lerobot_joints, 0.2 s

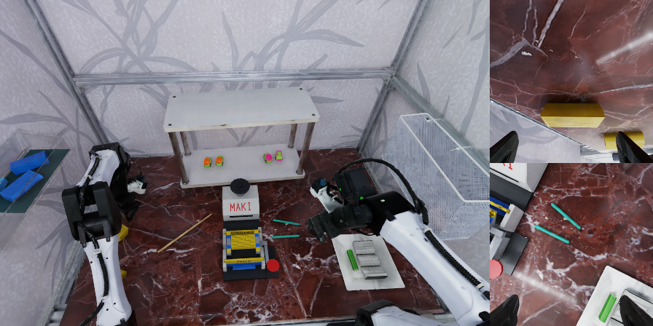R joints 14 64 58 -55 -5 -11, 255 -227 184, 41 19 -89, 43 -90 0, 88. L joints 13 141 127 -89 -15 43, 404 437 65, -27 20 -94, -55 -84 -2, 88. Camera -116 22 828, 70 -4 -72, -6 -100 0
{"right_j1.pos": 13.9, "right_j2.pos": 64.4, "right_j3.pos": 57.7, "right_j4.pos": -55.5, "right_j5.pos": -4.8, "right_j6.pos": -10.9, "right_grip.pos": 99, "left_j1.pos": 13.1, "left_j2.pos": 141.5, "left_j3.pos": 127.4, "left_j4.pos": -88.8, "left_j5.pos": -15.0, "left_j6.pos": 42.9, "left_grip.pos": 99}

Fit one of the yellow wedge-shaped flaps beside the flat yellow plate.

{"right_j1.pos": 13.9, "right_j2.pos": 64.4, "right_j3.pos": 57.7, "right_j4.pos": -55.5, "right_j5.pos": -4.8, "right_j6.pos": -10.9, "right_grip.pos": 100, "left_j1.pos": 13.2, "left_j2.pos": 143.4, "left_j3.pos": 128.0, "left_j4.pos": -91.6, "left_j5.pos": -15.9, "left_j6.pos": 42.2, "left_grip.pos": 100}
